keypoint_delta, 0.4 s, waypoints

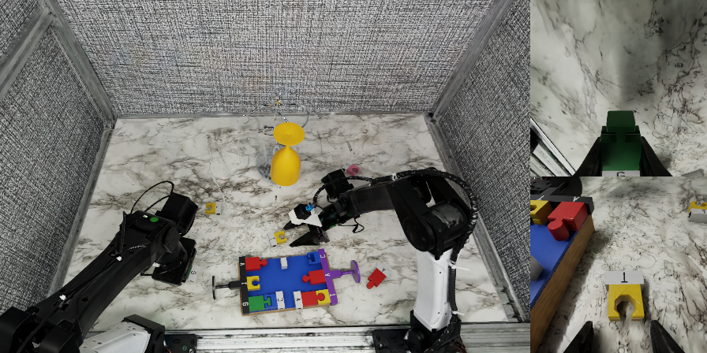R 71 831 372, -85 45 -25, -27 3 96, 49. L -198 772 255, 2 100 3, 23 -4 97, 29. Camera 844, 0 82 57, 100 0 0

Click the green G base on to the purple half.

R546450507499522518521535530 L548464528501501458491498530
